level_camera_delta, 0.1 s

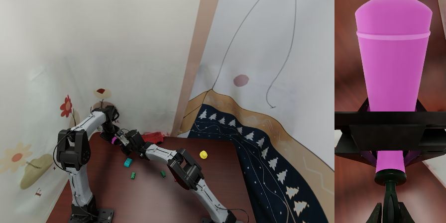R -274 784 474, -76 51 41, 49 3 87, 22. L -342 787 512, -7 100 1, 48 3 87, 43. Camera 865, 0 72 70, 100 -1 0

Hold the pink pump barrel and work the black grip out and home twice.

R504485498504499501486 L511503496498500493487
